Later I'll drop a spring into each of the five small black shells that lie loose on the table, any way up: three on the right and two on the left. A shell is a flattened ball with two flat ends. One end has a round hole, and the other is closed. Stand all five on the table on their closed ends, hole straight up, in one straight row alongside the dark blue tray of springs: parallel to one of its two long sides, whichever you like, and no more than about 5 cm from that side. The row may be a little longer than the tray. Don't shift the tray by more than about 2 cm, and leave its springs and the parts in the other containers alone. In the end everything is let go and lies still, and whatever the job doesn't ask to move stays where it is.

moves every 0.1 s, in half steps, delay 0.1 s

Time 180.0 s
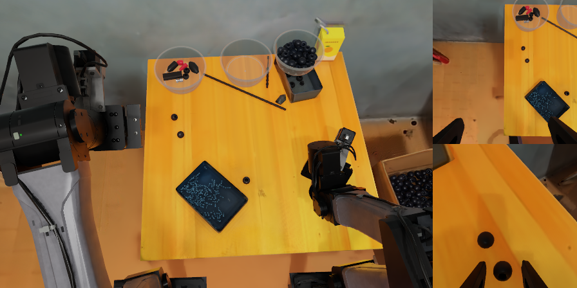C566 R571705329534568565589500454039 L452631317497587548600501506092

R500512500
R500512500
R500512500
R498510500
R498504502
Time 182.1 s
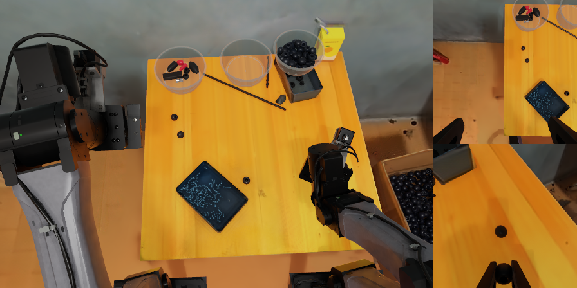C566 R564698326524569568594501465017 L452631317497587548600501506092

R343510450420390481500
R338508444413384478500
R342508440411384477500
R346504443413388478500
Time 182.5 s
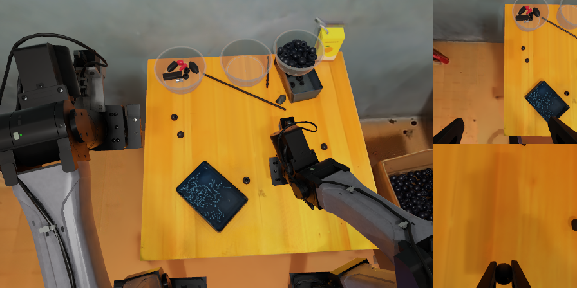C566 R538698324502589545598489519017 L452631317497587548600501506092

R365518456424402481500
R383532469436418484500
R428540472451442488500
R461538472466462492500
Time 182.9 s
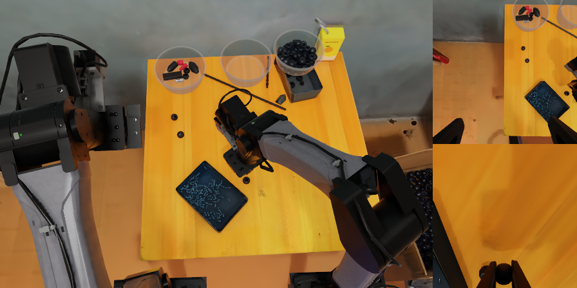C566 R514700326497599515577493563017 L452631317497587548600501506092

R489520471477478496500
R496506476486486498500
R495498481488490502500
R495498483490492502500
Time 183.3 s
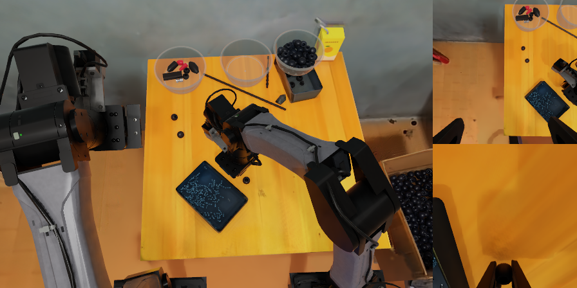C566 R512704324500600506571496571017 L452631317497587548600501506092

R493500485490492504500
R495500485490492504500
R496502487492494501500
R496502490494496501500
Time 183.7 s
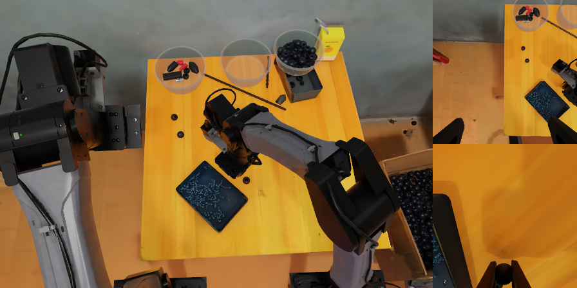C566 R511704323499600504569498572017 L452631317497587548600501506092

R499502494
hold
hold
hold
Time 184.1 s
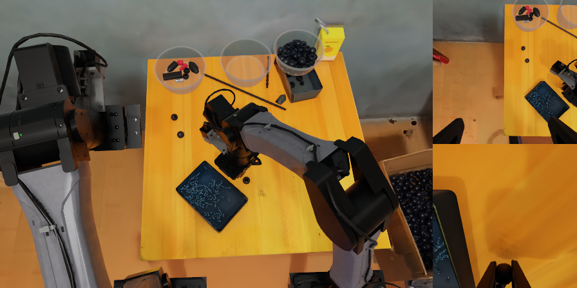C566 R511704322498600502568500573017 L452631317497587548600501506092

hold
R502508500
R504516499497500496500
R504520497
R502522500495500495500
R500514502
R500506502
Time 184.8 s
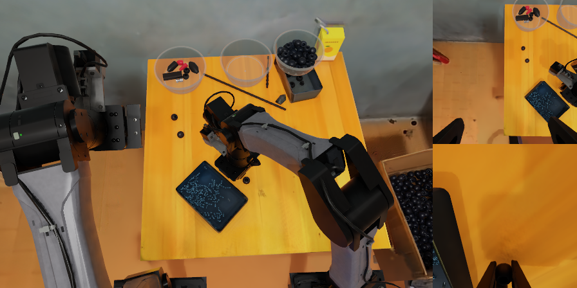C566 R511707322500600499568500574017 L452631317497587548600501506092

R500500502
hold
hold
R500498502502500500516
R500498502502502500516
